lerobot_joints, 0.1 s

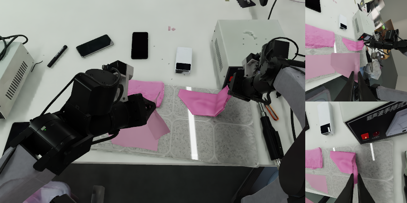R joints -12 98 74 -45 -15 5, 391 -262 114, 38 21 -90, -19 -94 -29, 9. L joints -35 58 56 -32 12 -45, 249 15 259, 53 -63 -57, -17 -74 65, 8. Camera 1 3 701, 51 1 -86, 2 -100 0
{"right_j1.pos": -12.0, "right_j2.pos": 98.2, "right_j3.pos": 73.9, "right_j4.pos": -44.8, "right_j5.pos": -15.4, "right_j6.pos": 4.8, "right_grip.pos": 9, "left_j1.pos": -35.5, "left_j2.pos": 58.5, "left_j3.pos": 56.3, "left_j4.pos": -32.4, "left_j5.pos": 12.5, "left_j6.pos": -44.5, "left_grip.pos": 9}

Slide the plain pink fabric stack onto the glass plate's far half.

{"right_j1.pos": -16.8, "right_j2.pos": 100.5, "right_j3.pos": 75.5, "right_j4.pos": -46.0, "right_j5.pos": -19.0, "right_j6.pos": -2.4, "right_grip.pos": 0, "left_j1.pos": -35.5, "left_j2.pos": 58.5, "left_j3.pos": 56.3, "left_j4.pos": -32.4, "left_j5.pos": 12.5, "left_j6.pos": -44.5, "left_grip.pos": 0}
